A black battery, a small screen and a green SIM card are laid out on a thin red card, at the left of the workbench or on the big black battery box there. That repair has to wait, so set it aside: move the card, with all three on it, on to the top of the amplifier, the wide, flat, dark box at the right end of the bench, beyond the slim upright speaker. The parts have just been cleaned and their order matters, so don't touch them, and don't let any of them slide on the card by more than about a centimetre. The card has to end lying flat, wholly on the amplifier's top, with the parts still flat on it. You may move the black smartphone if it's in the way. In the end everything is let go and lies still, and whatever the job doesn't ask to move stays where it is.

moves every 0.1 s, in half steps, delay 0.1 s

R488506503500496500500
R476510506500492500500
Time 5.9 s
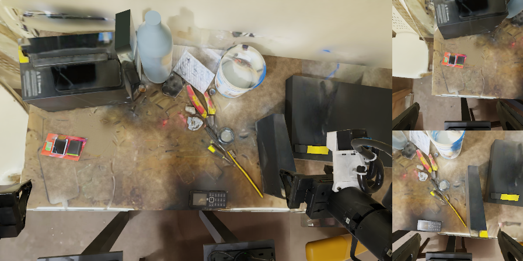C578 R569604246497589545600501504092 L435602242499588547600501499092

R451524514500486500500
R431530519502480500500
R407542523502474500500
R392548524504470502500
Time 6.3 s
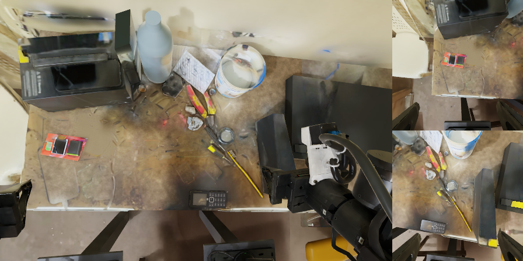C578 R560609250492589544599502515092 L435602242499588547600501499092

R380554525504468502500
R376558525502466500500
R374560528500466500500
R374568532498466498500
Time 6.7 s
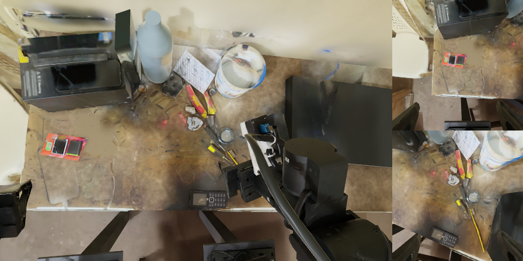C578 R538617255481587544593502537092 L435602242499588547600501499092

R374570530498464498500
R372568526498462498500
R369566520498460500500
R365564516500458500500
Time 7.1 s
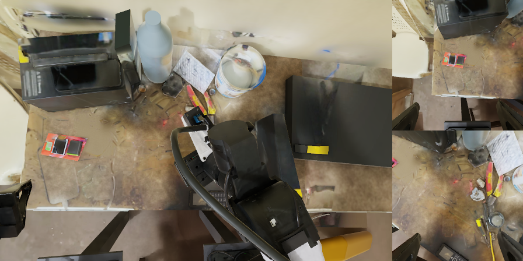C578 R519627260473588540585502553092 L435602242499588547600501499092

R359556513502456500500
R354546511504454502500
R348532511506454506500
R344526510509454507500
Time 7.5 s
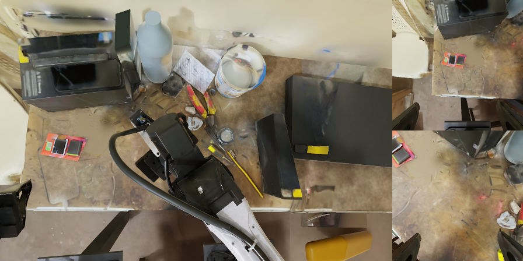C578 R494641262466589530569502572092 L435602242499588547600501499092

R342524504507452508500
R341526498507452508500
R341524498507452508500
R339524496507452508500
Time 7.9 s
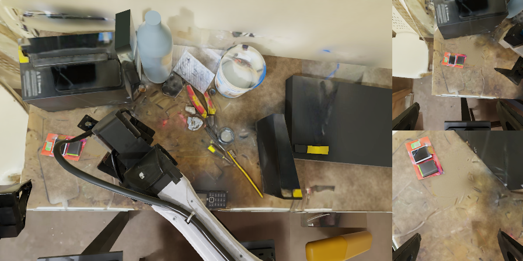C578 R469649263459588522550502586092 L435602242499588547600501499092

R349524493507450508500
R359528491504450506500
R387526492504458506500
R405524495505466508500
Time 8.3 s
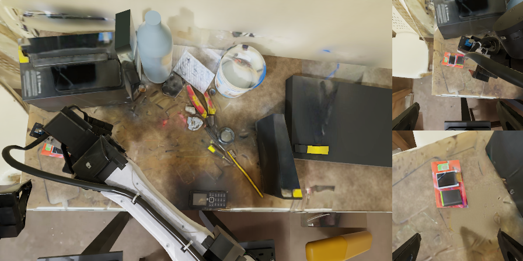C578 R449655262455588514531502595092 L435602242499588547600501499092

R432532497505478508500
R442542500503486508500
R458544501502490506500
R466538503502492506500
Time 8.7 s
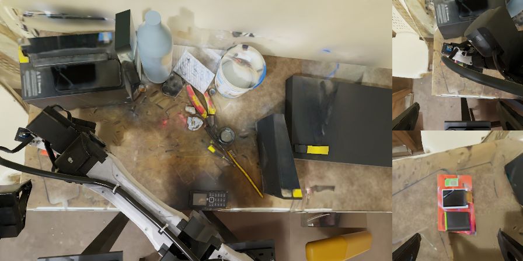C578 R437664262453588509520501598092 L435602242499588547600501499092

R476518500502494506500
R480502498502494506500
R484496495500494506500
R483498493500494504500
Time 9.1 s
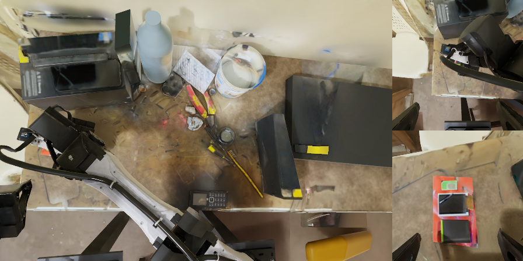C578 R436667263452587509520501598092 L435602242499588547600501499092

R483498493500494504500
R484498495500494504500
R483498493500494504500
R485498493500494504500
R485498493500494504500
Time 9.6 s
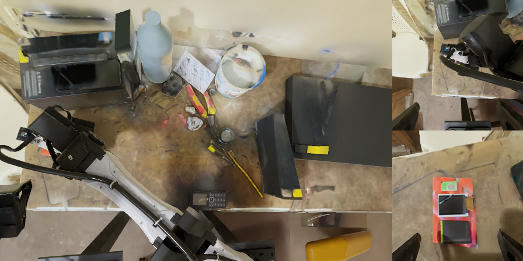C578 R435667263452587509520501598092 L435602242499588547600501499092

R485498493500494504500
R485498493500494504500
R485498493500494504500
R485498493500494504500
R488498495500494504500
R490498495
R494498498
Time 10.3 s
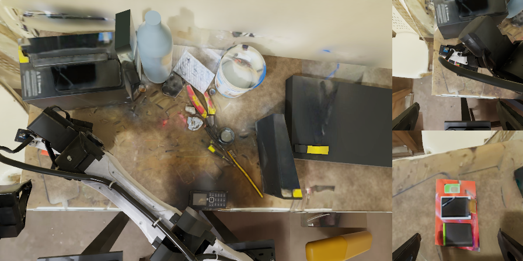C578 R434667263451587508518501598092 L435602242499588547600501499092

R496498500
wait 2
R498510498504498500500
R498524496506498500500
R502536494
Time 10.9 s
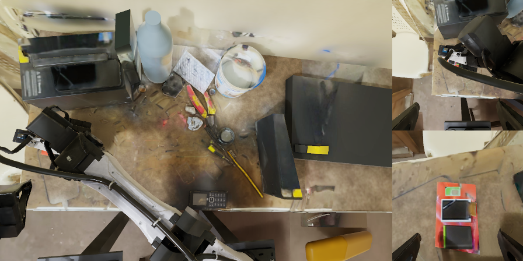C578 R433667263449585509517500599092 L435602242499588547600501499092

R511540489502498494500
R512528495
R516528497502500494500
R520524495499502490500
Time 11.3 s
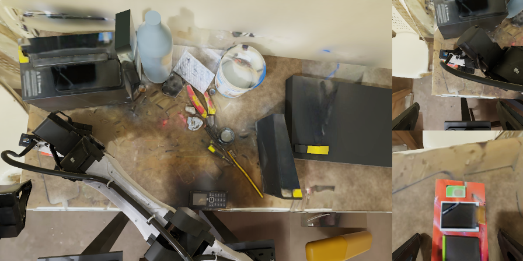C578 R432674262449585508515499599092 L435602242499588547600501499092

R527534490495502486500
R531544488495502484500
R533554485493502483500
R537562483493502481500
R541572481490502479500
R541572481490502479500
R541570481490502479500
R541570481490502479500
R541570481490502479500
R541570483490502479500
R539570483490502479500
R539570483492502479500
R539568483493502481500
R539568483491502481500
R541570481488502479500
R541570481488502479495
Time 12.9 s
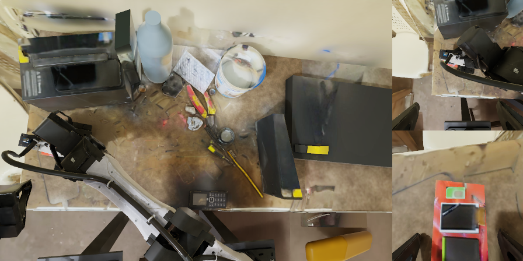C578 R432674262448585508515499599092 L435602242499588547600501499092

R537568483488502479495
R537568483489504481495
R537568485491504481495
R535568485489504481495
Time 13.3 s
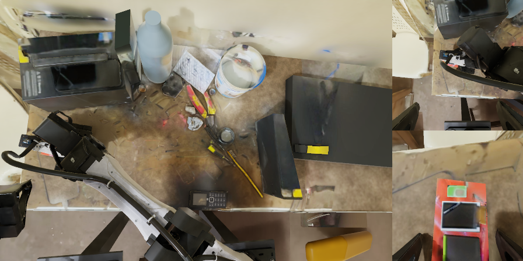C578 R432674262449585508514499599087 L435602242499588547600501499092

R537570485489504481495
R535568487489504481495
R535568485489504481495
R535568487491504481495
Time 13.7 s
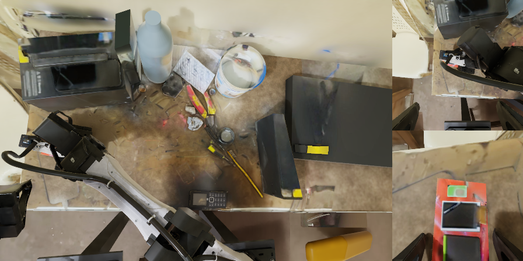C578 R432674262449586508514499599079 L435602242499588547600501499092

R533568487491506483495
R533568487489506483495
R537570485489506481495
R537570485489504481495
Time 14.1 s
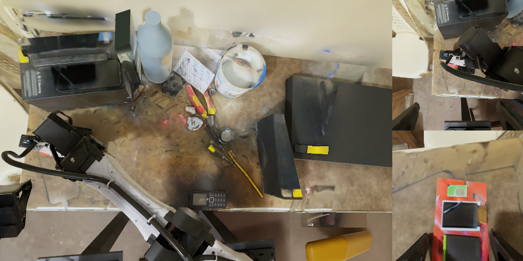C578 R432674262449586508514499599073 L435602242499588547600501499092

R537570485489504481495
R535570485489504481495
R535570485489506481495
R533568487489506483495
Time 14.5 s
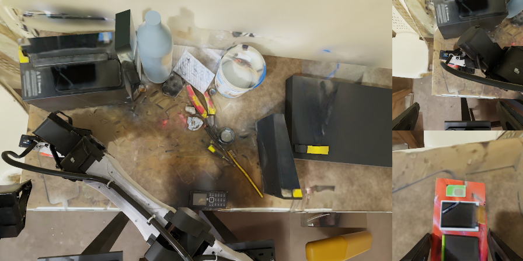C578 R432674262449586508514499599067 L435602242499588547600501499092

R533568487489506483495
R535570485489504481509
R535570485489504481500
R533568487491506483500
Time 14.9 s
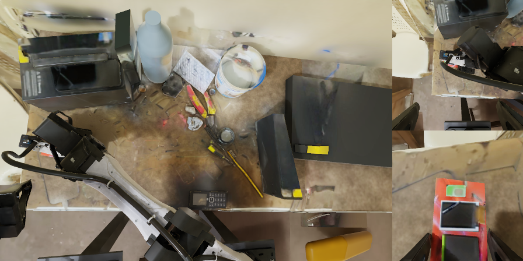C578 R432674262449586508514499599067 L435602242499588547600501499092

R533568487491506483500
R537570485489506481500
R537570485489504481500
R537570485489504481500
R535570485489506481500
R529558488491504485500
R525548490493504486500
R519538493493502490500
R514526495495502492500
R508514495498500496500
R502502500500500498500
R504482498
R504460498
R508436495
R510420495
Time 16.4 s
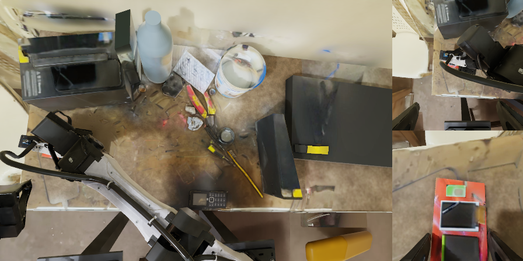C578 R433672261451587506513501599067 L435602242499588547600501499092

R514422493
R510408495507500508500
R504406502509500511500
R502412502509500511500
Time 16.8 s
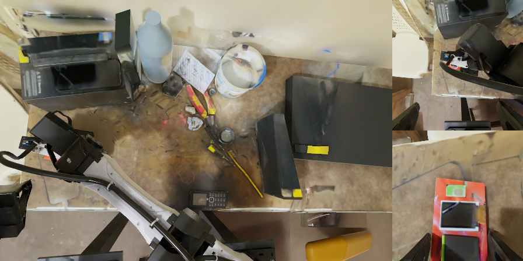C578 R435670259453588504513502599067 L435602242499588547600501499092

R504432502507500510500
R504448500504500506500
R506454500504500506500
R506454500504502506500
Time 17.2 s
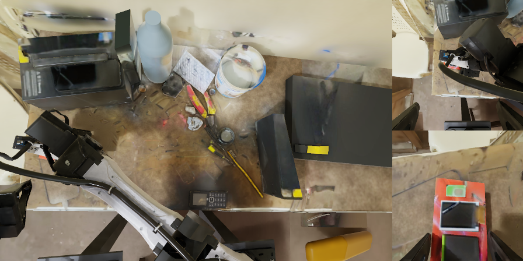C578 R435666259452587505513501599067 L435602242499588547600501499092

R506454500504502506500
R504452500504502506500
R504448502504502506500
R502448502504502506500
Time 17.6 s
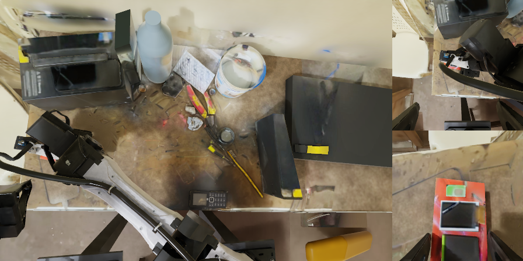C578 R435666259452588505513502599067 L435602242499588547600501499092

R502448502505502508500
R502446504507502508500
R502446504507502508500
R502448502505502508500
R502448502505502508500
R502448504505502508500
R502446502505502508500
R502446504507502508500
R502446504507502508500
R502448502505502508500
R502448502505502508500
R502446502505502508500
R502448502505502508500
R502448502505502508500
R502446502505502508500
R514444505505504508500
R527440506505508508500
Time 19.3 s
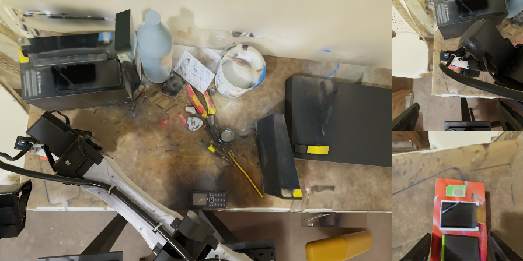C578 R435667259452588505513502599067 L435602242499588547600501499092

R555432510504516506500
R573424515504522506500
R606416524506532506500
R629414534506540506500
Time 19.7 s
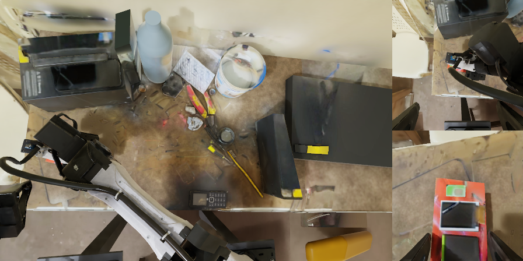C578 R442664257452588506516502599067 L435602242499588547600501499092

R645416537506546504500
R647420535506548504500
R649428531504548502500
R651432529504548502500
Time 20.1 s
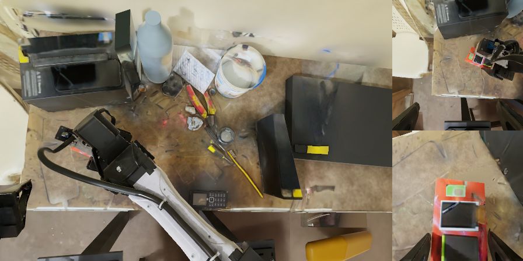C578 R463654261453587516535501594067 L435602242499588547600501499092

R651434529504548502500
R650436527504548502500
R652438523504546500500
R654444516504546498500
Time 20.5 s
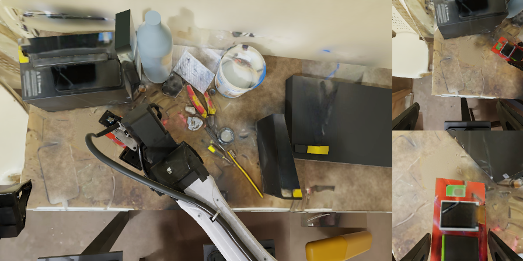C578 R485646266458587526555501584067 L435602242499588547600501499092

R654446514504546498500
R654448514504546500500
R653448512502546500500
R653450511502546498500
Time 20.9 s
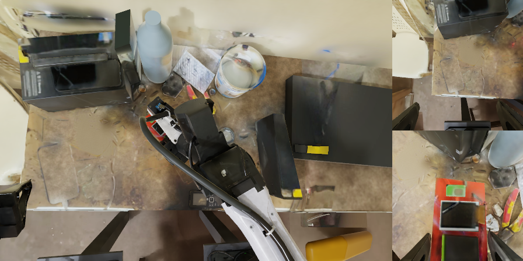C578 R504639269464587534570501572067 L435602242499588547600501499092

R651454509502546498500
R651456509504546498500
R651458509506546498500
R651456509506544498500
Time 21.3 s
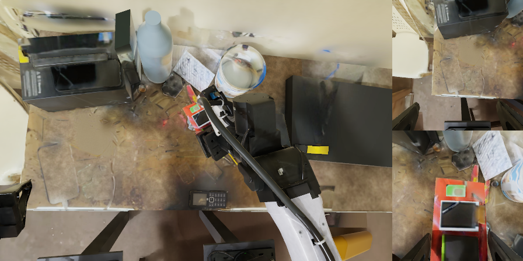C578 R531634273474588540586502552067 L435602242499588547600501499092

R651460509506544498500
R649458513508544497500
R648456515512542497500
R648462515510542497500
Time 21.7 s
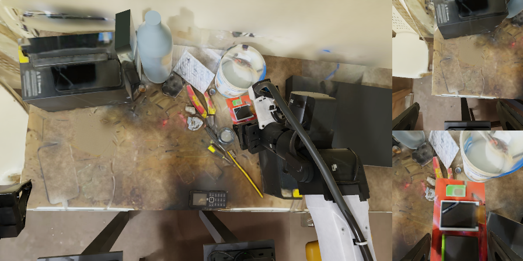C578 R552632275483588543595502533067 L435602242499588547600501499092

R647474513508542497500
R645482513504540498500
R645492513502540498500
R645494513502542498500
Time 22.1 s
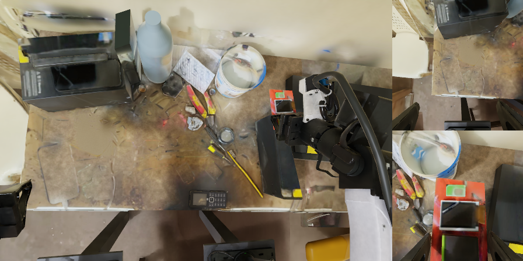C578 R578628279495587550600501508067 L435602242499588547600501499092

R645492511502542498500
R647490511502544498500
R651490509502546498500
R651490507500548498500
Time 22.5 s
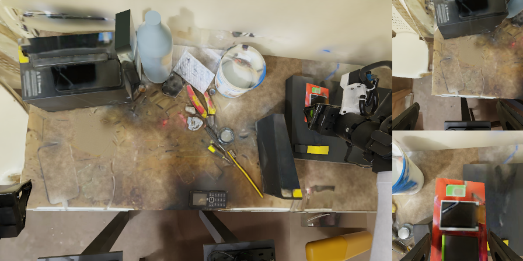C578 R601628283505586550599501488067 L435602242499588547600501499092

R643496503500550498500
R637500504500554496500
R624524499500546496500
R618546497500536496500
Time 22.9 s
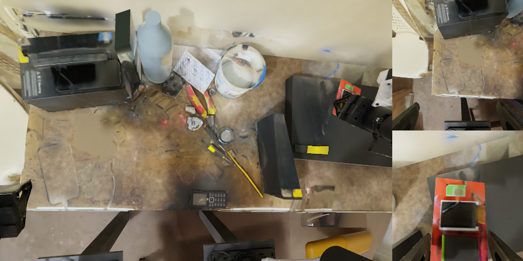C578 R620629286515586548595501469067 L435602242499588547600501499092

R592578491500524496500
R565598489498516496500
R531606480494510498500
R516612475490508501500
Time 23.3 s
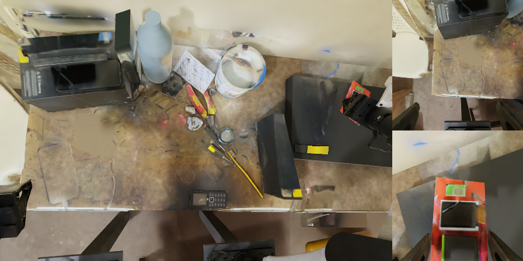C578 R636641289523584549590500457067 L435602242499588547600501499092

R512604473490508501500
R512592473492508501500
R512572473492508501500
R510558473492508501500
